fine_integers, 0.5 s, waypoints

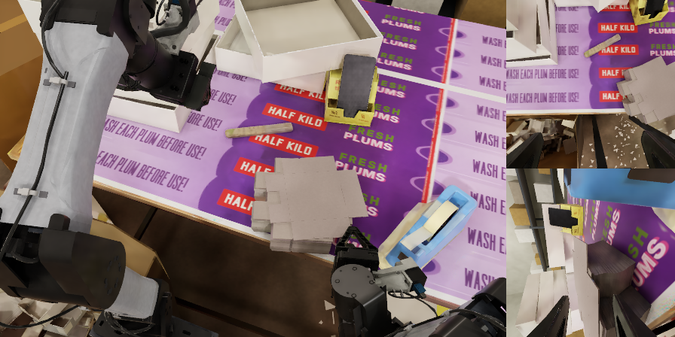R 260 -46 79, 93 21 -30, -28 -11 -95, 43. L 283 275 320, 49 -1 -87, -1 -100 1, 92. Camera -118 1 764, 55 21 -81, 35 -94 0
25971,-4617,7927,-15801,12022,-9396,4278,28336,27511,32014,30243,-59,7961,9220

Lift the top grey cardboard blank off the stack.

25811,-4526,7469,-15786,12232,-9325,4196,28335,27507,32021,30240,-60,7964,9220
